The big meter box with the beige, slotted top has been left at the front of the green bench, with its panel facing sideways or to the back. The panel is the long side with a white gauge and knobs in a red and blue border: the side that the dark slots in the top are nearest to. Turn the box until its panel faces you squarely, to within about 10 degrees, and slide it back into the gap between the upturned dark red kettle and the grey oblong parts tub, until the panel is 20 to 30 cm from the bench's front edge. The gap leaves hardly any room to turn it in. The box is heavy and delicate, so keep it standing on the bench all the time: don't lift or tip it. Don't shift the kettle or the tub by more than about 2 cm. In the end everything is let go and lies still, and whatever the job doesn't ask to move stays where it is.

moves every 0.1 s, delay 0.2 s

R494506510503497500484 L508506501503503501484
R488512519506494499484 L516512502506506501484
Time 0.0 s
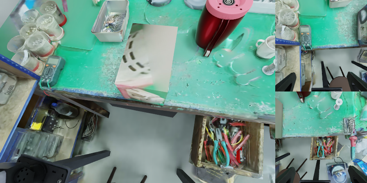C569 R576550254507591542598501481092 L403550293511589544598498478092

R482517530509490499475 L524516503510508500475
R478514536513489498483 L529511505514510498483
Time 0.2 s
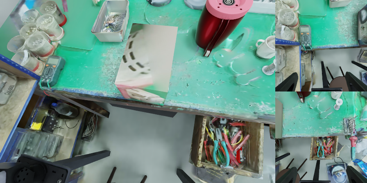C569 R575553255506591541599501483077 L405554293512590542597499476077

R479507539517489498491 L528506509517509497491
R478505542518488499483 L528505512517509495484
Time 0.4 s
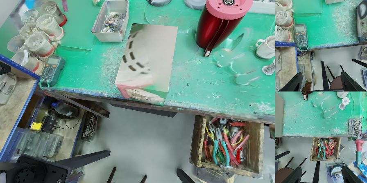C569 R573557258504591541599501488065 L408558292514589543596499471065

R478504544519488500483 L530506513517509494484
R478504543519488501491 L530506513517509494491
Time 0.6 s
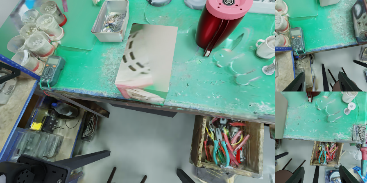C569 R569562264502589546600500495053 L413562292518586548594500465053

R476505544519487501484 L533505512517510492483
R475505545519486502484 L535503512517511491484
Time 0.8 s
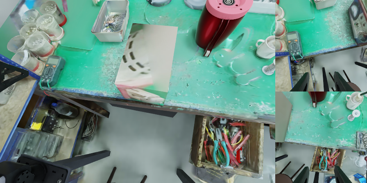C569 R566565269499586551600501500044 L417566293521584551592501461045

R475505545519486501491 L535502512517511490491
R474507547518485502483 L537501512517512489483
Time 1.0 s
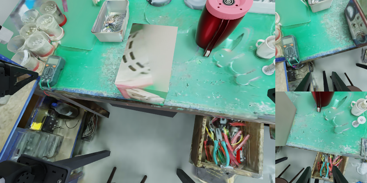C569 R564567273497583555600501504033 L420569293524581553590502457033

R474510548517484502483 L538501512517512489484
R474510547517484503491 L538499512517512488492
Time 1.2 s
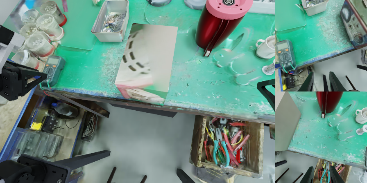C569 R560570279492579561599501511021 L425573294529577556588502452021

R473510546517484503488 L539499511516512488487
R472509546518484503488 L539498511516512487487
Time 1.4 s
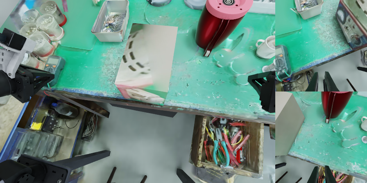C569 R558573284489576564599502515013 L428576295533575557585502448013

R471508545518484503500 L539497510516513487500
R471508545518484504500 L539497511516513486500
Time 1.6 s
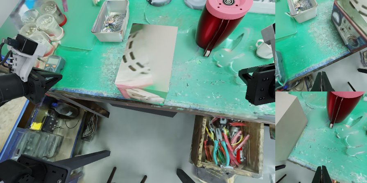C569 R554577291483572567597503522000 L434581296540570559582501443000

R471508544518483504500 L540498511516513486500
R471507543517483504500 L540500510515514486500
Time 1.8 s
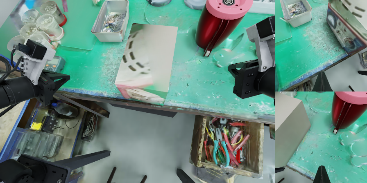C569 R551581297478568570596503528000 L438583296546565560579501439000

R470507542517483505500 L541501509514514486500
R469507541517483505500 L541499510515514485500
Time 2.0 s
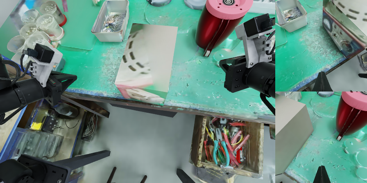C569 R548584303472564572594503534000 L442587297551561560576501435000

R469505541518483506500 L541497509515514485500
R469503542518483506500 L542496508515514485500
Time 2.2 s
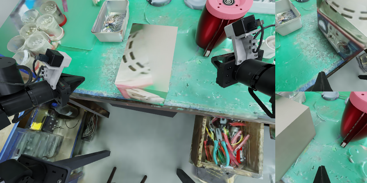C569 R545588308466560572592504540000 L447591298557557559572500431000

R469499543519483506500 L542494508514514484500
R470493543520483506500 L540492507514514484500
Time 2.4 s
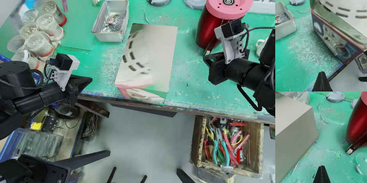C569 R541594312460557572589506545000 L451595299562553558568500427000

R475485534518486505500 L531488505512511486500
R478484529516487504500 L527485503512510487500
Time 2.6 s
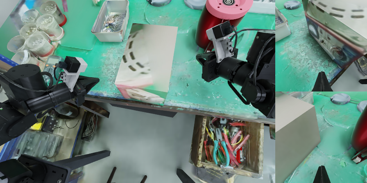C569 R538597318454552572586506550000 L456598300567548556564499424000

R479485525515489504500 L526484502511510488500
R480489524513489504500 L525489501509510489500
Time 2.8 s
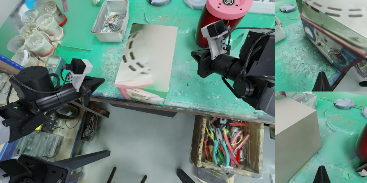C569 R536598322450548572584506554000 L459599301571543556562499422000

R481494519511490503500 L522492499507509491500
R483494516509491503500 L519491498506508491500
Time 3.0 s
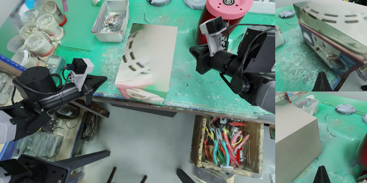C569 R535597325448545573583505556000 L461599302573540555560500420000

R484491515509492503500 L517490497506507492500
R485490514509492503500 L516491497505507493500
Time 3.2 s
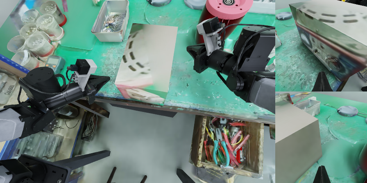C569 R533599327445542572581505559000 L463600302576537554558500418000

R485491513509492503500 L515493496505507493500
R485494512508492503500 L515493496504507494500
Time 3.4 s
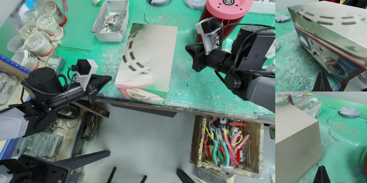C569 R533599328444541572580504560000 L464600302577535553557500418000

R486494511507493503500 L514494496504506494500
R487493509506494502500 L512492495503505495500
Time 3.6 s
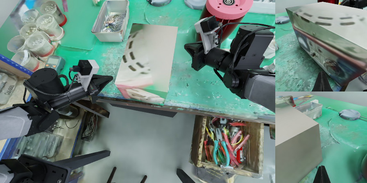C569 R532599329443539572579504561000 L465600303578533553556500417000

R489491507506495502500 L510491496503505495500
R490490506506495502500 L509491496502504496500
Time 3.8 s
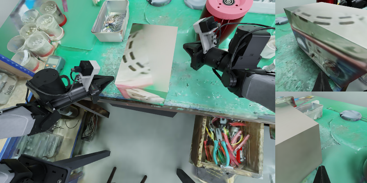C569 R531600330441538572578504562000 L466601303579532552555500416000

R490491505505495502500 L508492496502504496500
R491492505505495502500 L507493496501504497500
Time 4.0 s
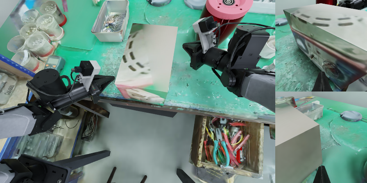C569 R531600331441538572578503563000 L467600303580531552555501416000

R491493505504496501500 L508493496501504497500
R492494504503496501500 L507495496501504497500
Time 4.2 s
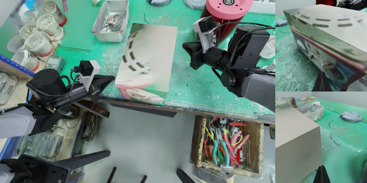C569 R531599331441537571578503563000 L467600303580530552554501416000

R494496502502497501500 L505495497501503498500
R497498501 L503497499
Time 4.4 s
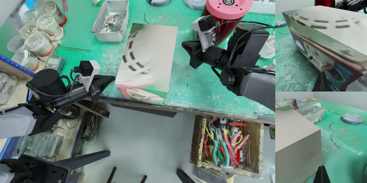C569 R530599332439535571576502564000 L467599302581529551553500415000

L501497500
L501498501
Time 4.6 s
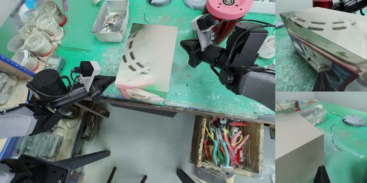C569 R528597332437534570575502566000 L468599301582528549551500414000

hold
L500498501
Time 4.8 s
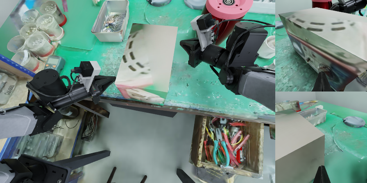C569 R528598332437533570575502566000 L468599301583528549551500414000

L500498501
L500499502
hold
L500499501
hold
hold
hold
L500499501
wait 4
R493506498498500499500 L504498500500496501500
R485511496495499498500 L508498500499493503500
R474508493496496499500 L514495495499497502500
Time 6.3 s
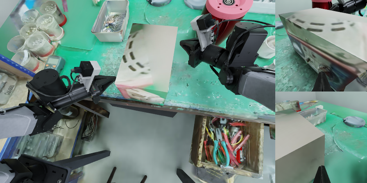C569 R528598332437533570575502566000 L469599301583528549551500414000

R467506491497493500500 L515492492499500500500
R467503491497490501500 L513490491499502498500
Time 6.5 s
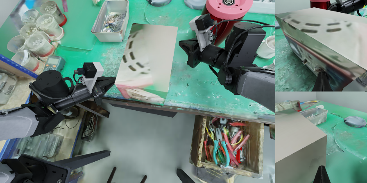C569 R525598332436534569573502568000 L472599300582529549551500414000

R467502490497488502500 L517488486500504497500
R460501489497484503500 L519485484500503497500
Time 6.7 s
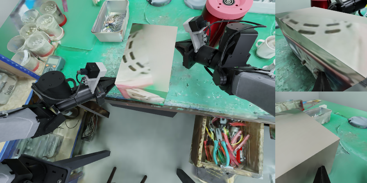C569 R523598331435534568573502569000 L472599300581530550553500415000

R454501487497480503500 L522483482501502496500
R450502487497477504500 L522481482501499496500
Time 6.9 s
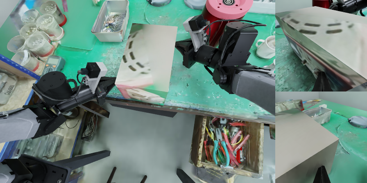C569 R523598332435535567572503569000 L472599300579531553555500417000

R447503485497474504500 L522480483502496495500
R443503485496472505500 L522478484502493494500
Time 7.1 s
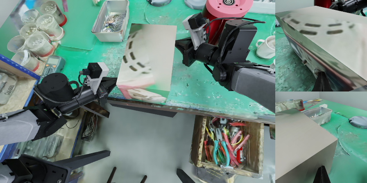C569 R522598334433535566571503571000 L474598300577531556559500419000

R440503483495471505500 L522476485503490493500
R437503482495471506500 L522475486503489491500
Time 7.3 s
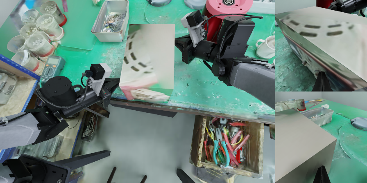C569 R522598336431535564568502573000 L475598299574532559562501421000

R435503480494472506500 L522474487504488490500
R435502479495474506500 L523473487504491489500
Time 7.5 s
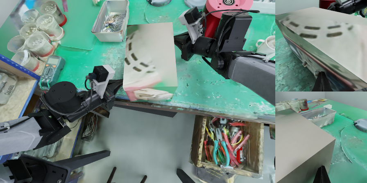C569 R520599339427535559563502577000 L478597297568532566569501428000

R436502477495476505500 L524473488504494489500
R439502475495478505500 L524474491504496489500
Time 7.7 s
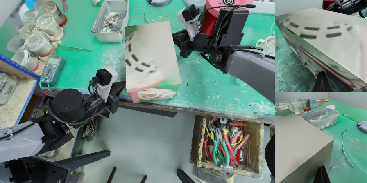C569 R518598341425535556561503579000 L479597295565531569573501431000

R442503473495480505500 L523474493504498489500
R445503473495481505500 L523476494504500489500
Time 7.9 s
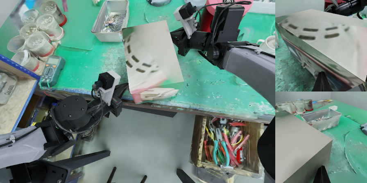C569 R515598343423534554558502582000 L481596293561530573576501436000

R445504473495481505500 L524477494504501490500
R445504473495481505500 L525477493504502490500
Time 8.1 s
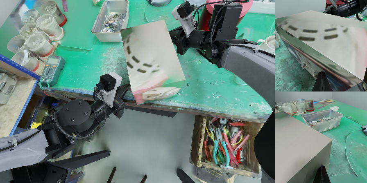C569 R515598343422534553557502582000 L481596293559529575578501438000

R445504473495481505500 L526477493504503490500
R446505472494482505500 L525477493504504490500
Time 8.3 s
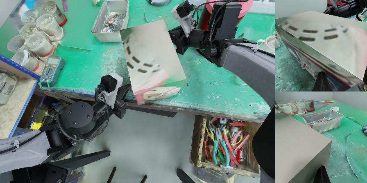C569 R514598344422534553556502583000 L482596292558528576580501439000

R448505471494482505500 L523478494503505490500
R449505470494483505500 L522478495503505490500
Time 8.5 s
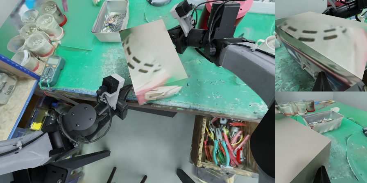C569 R513598344422534552556502583000 L483596292557528577580501440000

R450505470494483505500 L521478495503506490500
R450506470494483505500 L520478495503506491500
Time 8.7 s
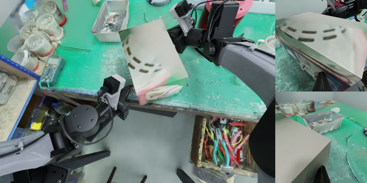C569 R513598344421534552556502583000 L483596292557528578581501441000

R450506470494483505500 L520478495503506491500
R450506470494483505500 L521478495503506491500
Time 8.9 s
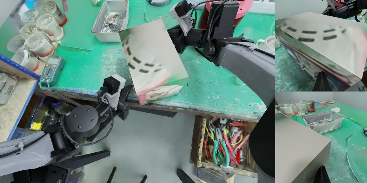C569 R513598344421534552556502583000 L483596292557528578581501441000

R450506470494483505500 L521478495503506491500
R450506470494483505500 L520478495503506491500
R463504478495487503500 L514485497503504494500
R476503485497492502500 L508491499502502497500
R489502493498496501500 L502497500501501500500
R492502495499497501500 L501499501501500501500
R505501488499502501500 L496499499502505500500
R518501481499508501500 L492500497502509500500
R531500475499513500500 L488501495503513499500
R527484483502512500500 L489500493502512499500
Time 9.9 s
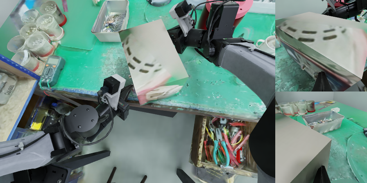C569 R514602342422535552557503582000 L484596292558527576579501439000

R532464488508515500500 L487497493503513498500
R535458485510517499500 L488493493504514497500
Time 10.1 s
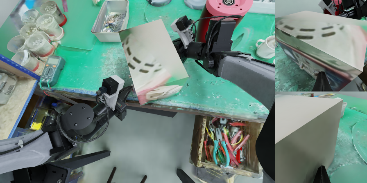C569 R517608335424539553560509579000 L482598291563529572575500434000

R537464477508519499500 L485495493505515497500
R537468474507521499500 L486497492505517497500
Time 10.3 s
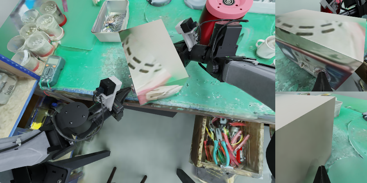C569 R520606334427538557564507577000 L481598290566528570572500431000

R536471473507522499500 L488496490505519497500
R532474474507521499500 L490496489505518497500
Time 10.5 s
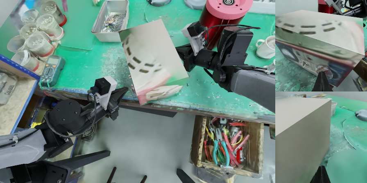C569 R525604328433538564571506570000 L478598290572526564567499426000

R530473473507522499500 L491497488504519497500
R530472470508524499500 L491500486504520497500
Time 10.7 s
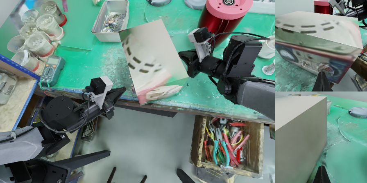C569 R529604322439539569577506564000 L477597291577524559561499421000

R527473473507522500500 L491502487503518498500
R525473472507523500500 L492507486503519498500
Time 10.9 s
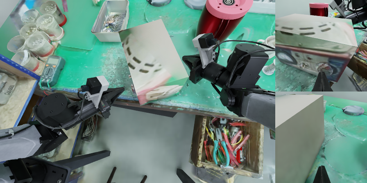C569 R531604318444539573581505559000 L476596290581522554556499417000

R523474470508525499500 L494510485502521499500
R519478472506522499500 L494510487502518499500
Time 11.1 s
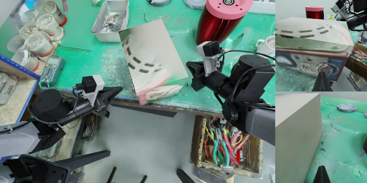C569 R534602312453538579587504550000 L475595290587518547548499412000

R514478470507523499500 L495507488502520498500
R509477468507525500500 L498503488503522497500
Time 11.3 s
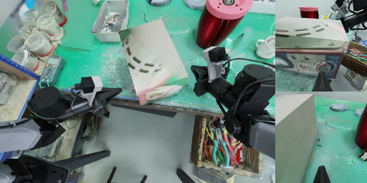C569 R537603306462539584591503540000 L474597289590518539540498409000

R508480473506521500500 L499501492503517497500
R507480473506523500500 L500500492503518497500
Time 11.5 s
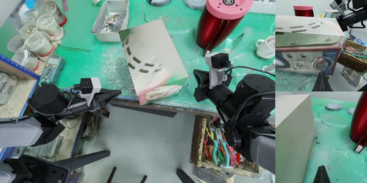C569 R537602303467539586594502535000 L474598288593517533534497406000

R509481472507527500500 L501502491503521497500
R502486465506530500500 L502504494502523497500
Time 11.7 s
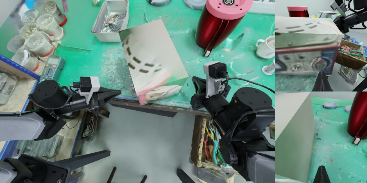C569 R536601297476539589597501526000 L474598287596515524524498403000

R500487465506532501500 L503506494501524496500
R501486473507535501500 L506507492500525497500
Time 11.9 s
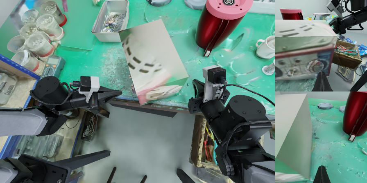C569 R533601291484540591599500517000 L475597288598512514515499401000

R502487476507537500500 L507508493499524497500
R501490481506537500500 L509507495498523498500
